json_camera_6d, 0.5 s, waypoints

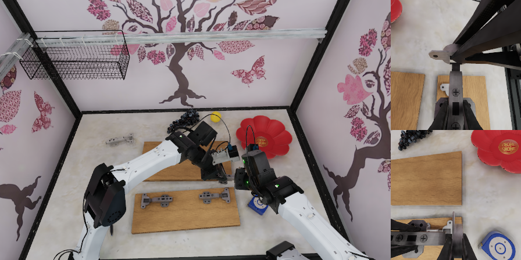R 167 159 805, -13 1 99, 99 9 12, 11. L 100 163 814, 67 57 48, 3 62 -78, 16. Camera 891, -1 -63 -77
{"right": {"position": [0.167, 0.159, 0.805], "rotation": [0.087, -0.996, 0.022, 0.988, 0.089, 0.124], "gripper": 0.011}, "left": {"position": [0.100, 0.163, 0.814], "rotation": [0.742, -0.538, -0.400, 0.028, 0.621, -0.783], "gripper": 0.016}}

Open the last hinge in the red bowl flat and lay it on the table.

{"right": {"position": [0.168, 0.161, 0.806], "rotation": [0.125, -0.992, 0.028, 0.978, 0.128, 0.163], "gripper": 0.000}, "left": {"position": [0.100, 0.165, 0.816], "rotation": [0.706, -0.561, -0.431, 0.026, 0.629, -0.777], "gripper": 0.000}}
